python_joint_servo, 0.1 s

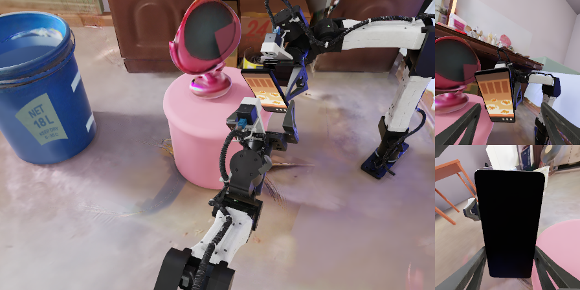R joints 38 92 88 -28 -66 -11, 220 -31 344, -29 93 -22, 92 21 -32, 74. L joints -65 72 39 57 -3 -14, 175 41 384, 43 -81 40, -90 -35 25, 93. Camera -153 517 865, 49 -48 -73, -70 -71 0
right.servo_j([0.668, 1.609, 1.528, -0.482, -1.148, -0.192])
right.gripper.move(0.074)
left.servo_j([-1.137, 1.261, 0.685, 0.993, -0.049, -0.252])
left.gripper.move(0.093)

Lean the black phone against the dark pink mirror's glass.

right.servo_j([0.678, 1.593, 1.564, -0.412, -1.230, -0.186])
right.gripper.move(0.034)
left.servo_j([-1.117, 1.331, 0.724, 1.051, -0.003, -0.238])
left.gripper.move(0.094)
